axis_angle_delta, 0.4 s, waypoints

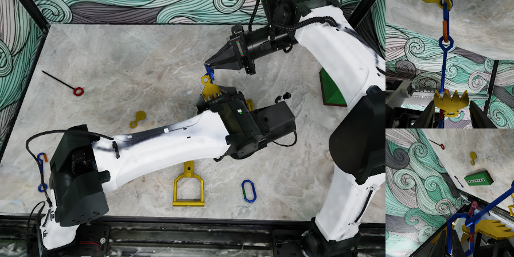R 376 -45 243, -12 90 -41, -49 -42 -76, 6. L 322 -49 195, 86 27 -43, -39 90 -22, 43. Camera -2 -18 698, 42 3 -91, 2 -100 -2

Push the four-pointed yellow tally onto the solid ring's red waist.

right position: -0.1 0.0 0.1; rotation: 0.64 0.39 0.67 0.5; gripper: 0.0
left position: -0.1 -0.1 -0.2; rotation: 0.18 0.62 -0.76 0.7; gripper: 0.0
